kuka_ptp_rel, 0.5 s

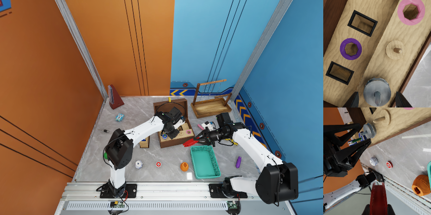R joints 8 74 55 -54 -55 34, 225 -134 177, 5 83 -56, -29 -52 -80, 19. L joints -46 108 90 -53 3 7, 302 -9 117, 20 -27 -94, -79 -61 0, 44. Camera -127 59 879, 65 1 -76, 0 -100 -1

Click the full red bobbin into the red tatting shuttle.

R: GRIP(0.0)
L: PTP_REL {A1 -0.33, A2 -6.84, A3 -0.85, A4 -11.37, A5 4.27, A6 25.17}
L: GRIP(52.2)
